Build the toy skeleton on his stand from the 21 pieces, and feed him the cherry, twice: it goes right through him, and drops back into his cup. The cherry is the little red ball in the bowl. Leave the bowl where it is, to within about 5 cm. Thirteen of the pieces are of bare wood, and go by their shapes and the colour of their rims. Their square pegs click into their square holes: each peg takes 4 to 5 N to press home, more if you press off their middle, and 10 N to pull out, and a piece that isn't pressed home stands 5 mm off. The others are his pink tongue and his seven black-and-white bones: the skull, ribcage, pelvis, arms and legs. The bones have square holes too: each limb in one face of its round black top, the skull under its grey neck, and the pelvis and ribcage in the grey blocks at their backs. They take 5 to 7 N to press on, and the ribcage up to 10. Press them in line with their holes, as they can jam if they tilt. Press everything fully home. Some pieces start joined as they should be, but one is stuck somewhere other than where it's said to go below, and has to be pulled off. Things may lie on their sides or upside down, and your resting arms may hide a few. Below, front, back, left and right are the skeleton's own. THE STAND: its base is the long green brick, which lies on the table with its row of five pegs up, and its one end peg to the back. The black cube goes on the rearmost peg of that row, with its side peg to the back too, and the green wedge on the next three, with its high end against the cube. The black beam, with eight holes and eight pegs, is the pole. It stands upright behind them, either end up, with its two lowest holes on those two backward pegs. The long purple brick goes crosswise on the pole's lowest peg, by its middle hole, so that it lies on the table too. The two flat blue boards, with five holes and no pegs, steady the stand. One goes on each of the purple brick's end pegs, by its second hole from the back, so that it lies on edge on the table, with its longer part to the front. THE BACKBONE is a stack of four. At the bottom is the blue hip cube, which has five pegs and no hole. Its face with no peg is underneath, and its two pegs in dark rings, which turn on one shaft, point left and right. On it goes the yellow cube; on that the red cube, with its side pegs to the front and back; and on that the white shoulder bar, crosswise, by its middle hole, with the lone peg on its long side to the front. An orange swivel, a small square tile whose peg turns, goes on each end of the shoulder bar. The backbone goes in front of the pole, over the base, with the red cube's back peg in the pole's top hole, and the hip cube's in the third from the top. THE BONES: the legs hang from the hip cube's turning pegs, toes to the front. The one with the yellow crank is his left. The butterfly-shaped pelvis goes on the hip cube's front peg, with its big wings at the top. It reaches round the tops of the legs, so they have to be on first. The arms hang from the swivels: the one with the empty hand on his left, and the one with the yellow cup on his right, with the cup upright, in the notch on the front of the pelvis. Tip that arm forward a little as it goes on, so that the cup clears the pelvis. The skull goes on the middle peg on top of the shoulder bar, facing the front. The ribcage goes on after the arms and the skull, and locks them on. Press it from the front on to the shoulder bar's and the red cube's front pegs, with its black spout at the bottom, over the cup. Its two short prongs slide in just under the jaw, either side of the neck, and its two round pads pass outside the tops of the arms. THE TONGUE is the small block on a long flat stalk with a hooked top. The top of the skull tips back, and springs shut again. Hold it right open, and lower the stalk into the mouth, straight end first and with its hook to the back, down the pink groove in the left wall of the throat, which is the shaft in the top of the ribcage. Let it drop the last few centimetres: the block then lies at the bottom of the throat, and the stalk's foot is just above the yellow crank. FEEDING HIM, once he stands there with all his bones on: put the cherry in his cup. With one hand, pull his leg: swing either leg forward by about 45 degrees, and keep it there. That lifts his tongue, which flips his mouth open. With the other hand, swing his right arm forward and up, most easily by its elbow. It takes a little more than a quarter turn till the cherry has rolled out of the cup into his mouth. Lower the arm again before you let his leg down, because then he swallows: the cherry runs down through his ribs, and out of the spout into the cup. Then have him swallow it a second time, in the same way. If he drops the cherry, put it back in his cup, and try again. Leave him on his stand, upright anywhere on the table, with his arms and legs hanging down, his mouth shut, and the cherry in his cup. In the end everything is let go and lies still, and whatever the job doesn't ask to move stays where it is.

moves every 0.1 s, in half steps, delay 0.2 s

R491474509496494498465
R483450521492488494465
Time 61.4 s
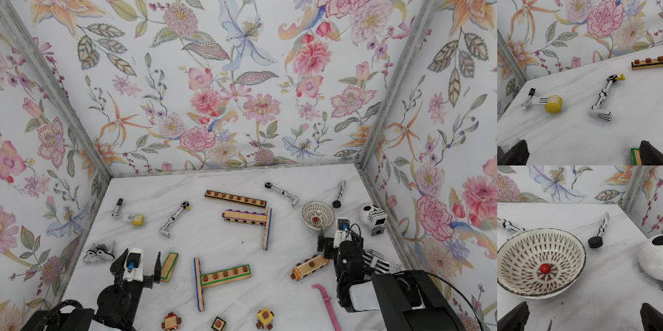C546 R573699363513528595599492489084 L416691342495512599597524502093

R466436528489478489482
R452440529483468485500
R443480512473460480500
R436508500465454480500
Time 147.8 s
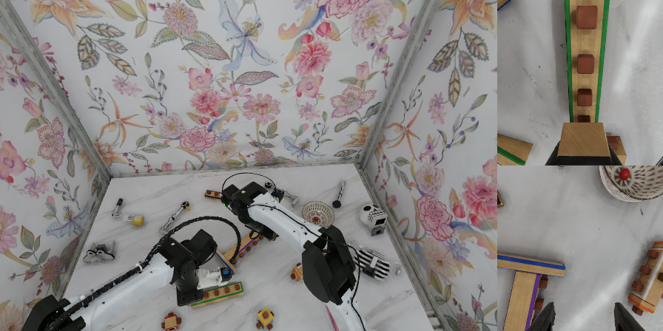C546 R518691358542586528579481442049 L457701313498600502527503404031

L485504491494502504490
L485500491494502504490
L487498491494502504490
L485498489494500506490
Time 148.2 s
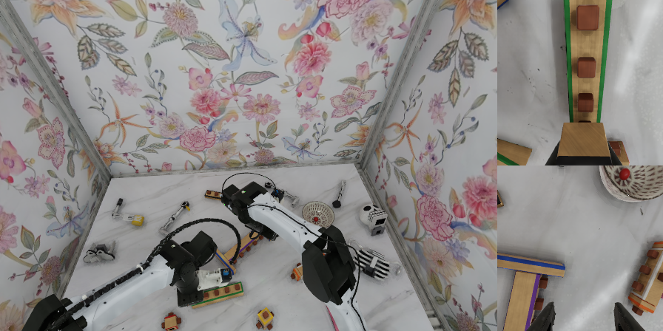C546 R518691358542586528579481442049 L457703313499600503526503404031

L483498489492500505490
L483496489492500505490
L485496489492502505490
L483496489492500505490
L483496489492500505490
L483496489492500505490
L483496489492500505490
L483496489492500505490
L483496489492500505490
L487496489494502506490
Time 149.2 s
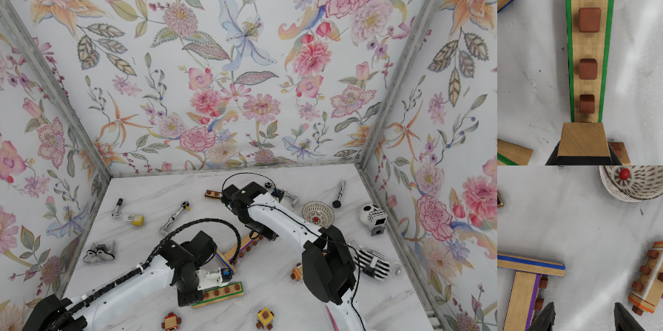C546 R518691358542586528579481442049 L457703313499600503526504404031

L491496489494502504490
L496496494
L498496498
hold
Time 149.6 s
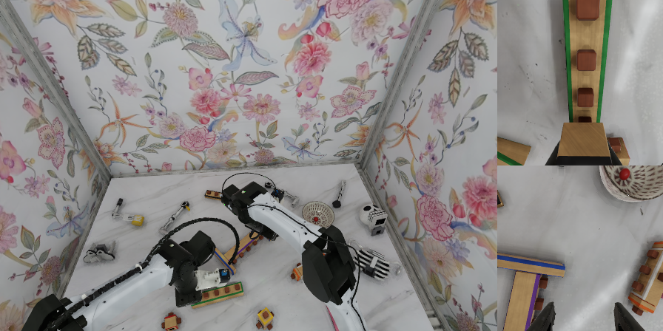C546 R518691358542586528579481442049 L456703312497600501526502403031

L500496500
L500496500
L500496500
L500496500
L500496500
L500496500
L502496502
L502496504
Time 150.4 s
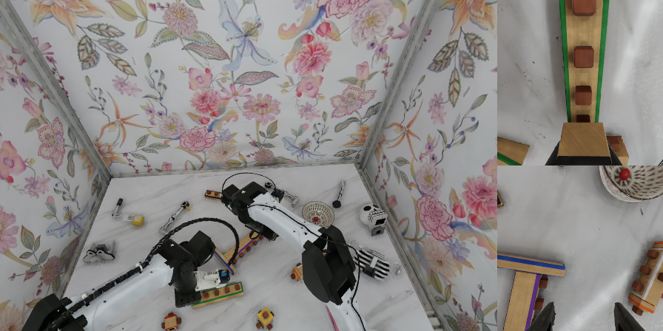C546 R518691358542586528579481442049 L455703312497600500526501403031

L502496504
hold
hold
L502498502
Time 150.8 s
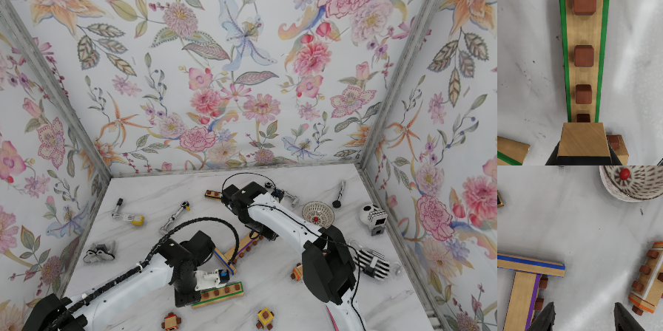C546 R518691358542586528579481442049 L455703312497600500526501403031

L502504500
L502510500
L502510500
L500510498
L498508498
L498508496
L498508498
L498508496
L498508496
L500508496
L498508496
L498508498
L498508496
L500508496
L498508496
L498508496
L500510498498500502490
L502512500496500504490
L502510500
L502506502
L504498504
L504498504
L504498504
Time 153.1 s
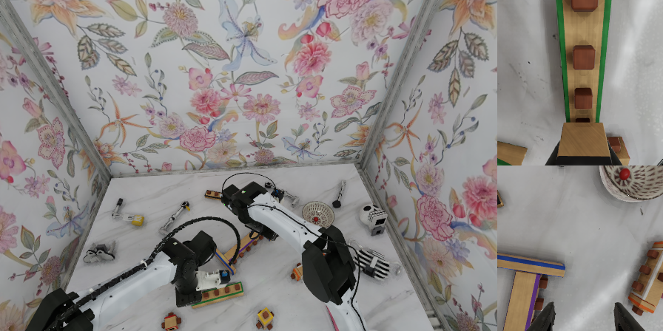C546 R518691358542586528579481442049 L455704312496600498526500403031

L504498504
L504500502
L504500502
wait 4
L502504500502500496490
L500510500504500496490
L498510498
L496510494
L495508492
L495508492
L495508492
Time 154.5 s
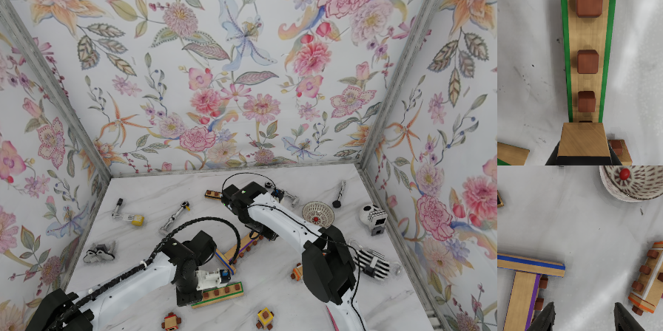C546 R518691358542586528579481442049 L456704313496600500526501403031

L495508492
L497508492
L497508492
L497508492
L494508494
L494508494
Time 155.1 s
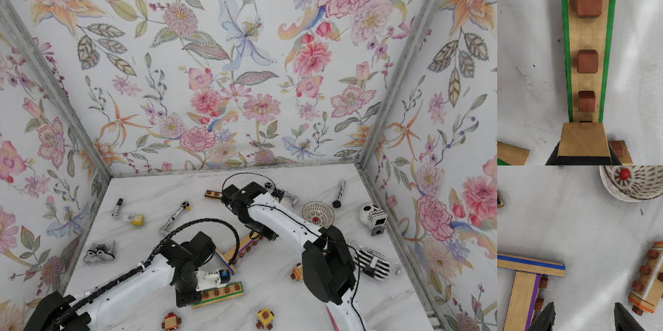C546 R518691358542586528579481442049 L456704313498600501526502403031

L494508494
L497508492
L495504492498500500490
L495498490500500498490
L495498490
L497500490
L499500492
L497500492
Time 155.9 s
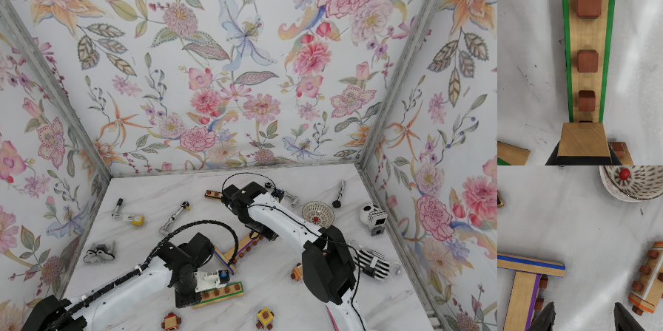C546 R518691358542586528579481442049 L456704313499600503526503403031

L497500492
L495500490
L497500490
L497500490
L497500490
L495500490
L495500490
L497500492
L497500492
L497498492494500502490
L497496490492500503490
L497496492492500503490
L497496492492500503490
L497496492494500504490
L500494496
L500494498
L498494498
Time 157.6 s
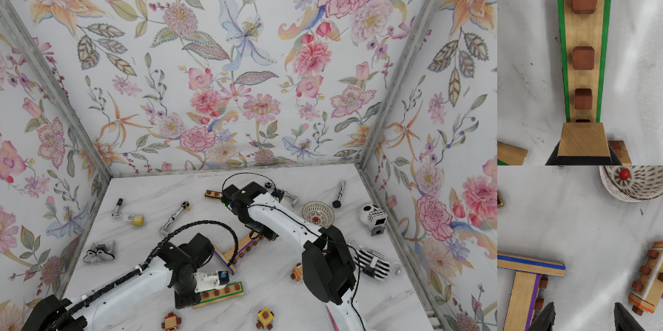C546 R518691358542586528579481442049 L455705312498600502526502403031

L498494498
L498494498
L498494498
L498494498
L500494498
L502496500
L504496502
L504496504
L504496506
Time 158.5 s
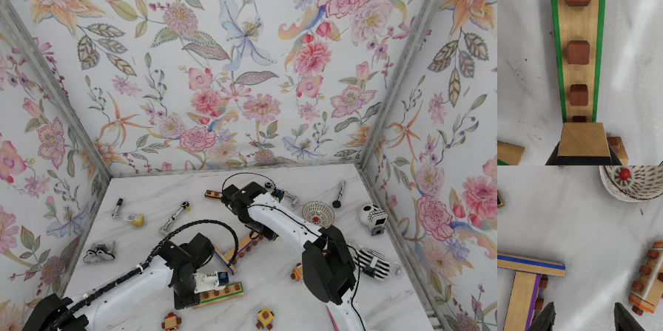C546 R518691358542586528579481442049 L455704311496600499526500403031

L504496506
L506496506
L507494508
L507492508
L507492508
L507494510
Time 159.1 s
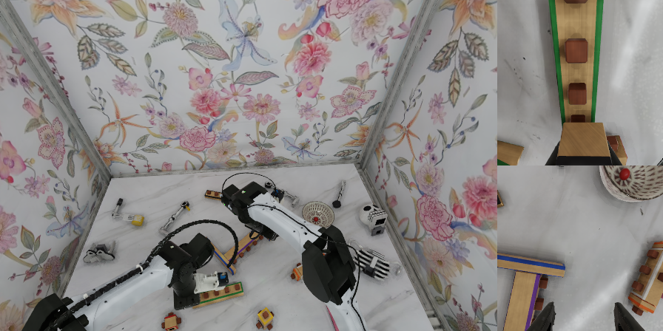C546 R518691358542586528579481442049 L454704311496600498526500403031

L507494510504500496490
L507494510504500496490
L507494510504500496490
L509494511504500496490
L509494511504500496490
L509494511504500496490
L507494510504500496490
L507494510504500496490
L507494508
L507496508
L507496508
L507494510
L507494510502500498490
L507494510
L505496508
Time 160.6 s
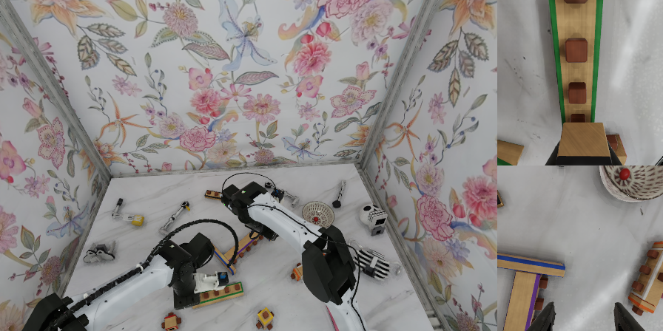C546 R518691358542586528579481442049 L455704311496600499526500403031

L506498506
L504496506
L506496506
L506496506
L506496506
L506496506
L506496506
L504498506
L504498504
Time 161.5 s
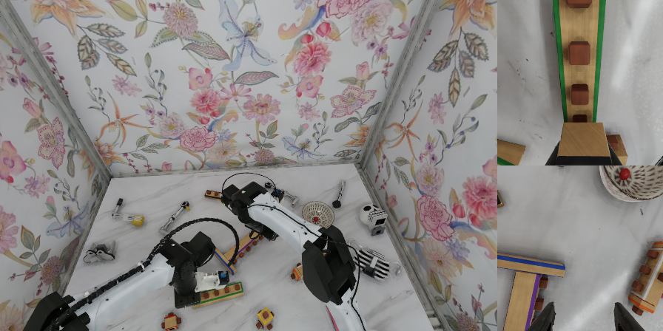C546 R518691358542586528579481442049 L455704311496600499526500403031

L502500504
L502500504
hold
L502500504
L502500504
L502500502
hold
L502500504
L502500504
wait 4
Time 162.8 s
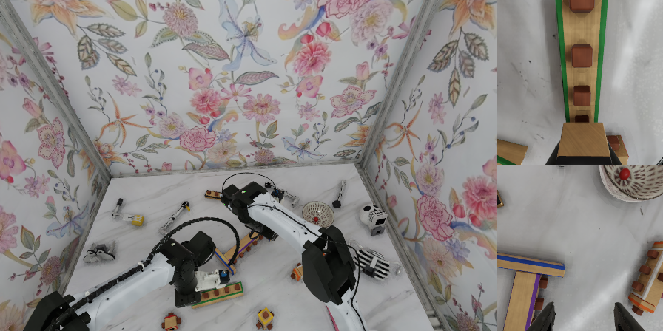C546 R518691358542586528579481442049 L455703312496600499526500403031

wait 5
L502500502
L504500502
hold
hold
hold
hold
L500506500
L500512500502500498490
L500516500
L500514496
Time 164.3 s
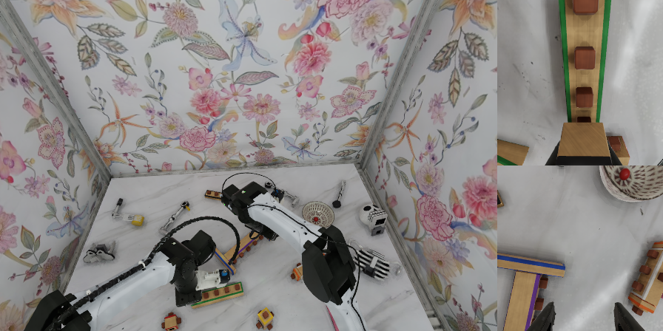C546 R518691358542586528579481442049 L456704313496600499526500403031

L497514492
L495512490
L495512490
L493512490
